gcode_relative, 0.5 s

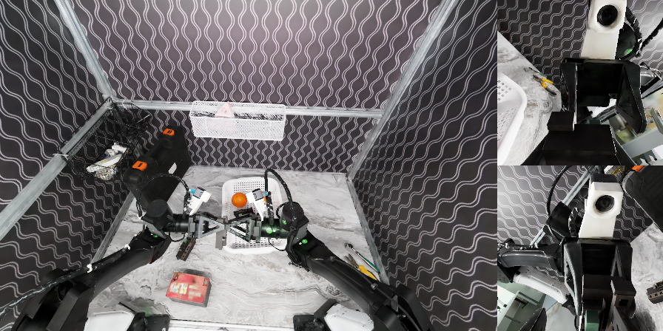R 221 -3 306, 8 100 0, 66 -6 -75, 55. L 233 30 284, -6 -100 1, -62 5 79, 41. Camera -74 -43 884, 68 -2 -73, -1 -100 1

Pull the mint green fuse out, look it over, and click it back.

T1 G91 G1 X-0.2 Y0.6 Z0.5 A0.1 B0.2 C0.1 S41.8
T2 G91 G1 X0.0 Y0.0 Z0.0 A0.0 B0.0 C0.0 S0.0
